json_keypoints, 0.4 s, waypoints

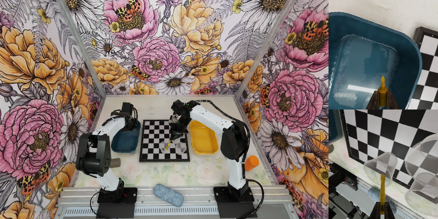R 269 12 138, -29 43 -86, 15 -86 -49, 6. L 371 270 93, 36 0 -93, 24 -97 9, 11. Camera -126 68 879, 64 -1 -77, -1 -100 1
{"right": {"points": [303.4, -40.0, 240.7, 267.0, 23.1, 144.5, 271.0, 0.4, 131.7]}, "left": {"points": [327.8, 270.3, 205.0, 374.5, 255.1, 94.3, 366.9, 285.4, 91.4]}}

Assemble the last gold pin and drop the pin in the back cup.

{"right": {"points": [298.0, -54.0, 261.1, 274.4, 18.1, 167.6, 276.6, 1.6, 156.5]}, "left": {"points": [310.9, 269.0, 218.5, 367.8, 233.2, 118.6, 371.4, 252.7, 115.7]}}
